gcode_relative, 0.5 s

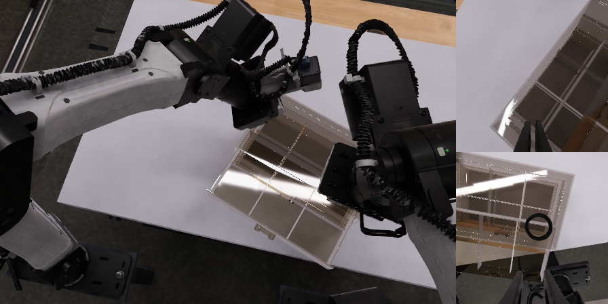R 176 -180 192, 18 -5 -98, -19 -98 2, 23. L 313 -63 119, 19 -59 -78, -96 -30 -1, 5. Camera 14 -40 709, 33 7 -94, 20 -98 0

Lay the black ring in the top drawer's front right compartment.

T1 G91 G1 X22.8 Y-30.5 Z-20.4 A0.1 B6.2 C7.7 S22.0
T2 G91 G1 X0.0 Y0.0 Z0.0 A0.2 B0.0 C0.0 S6.2
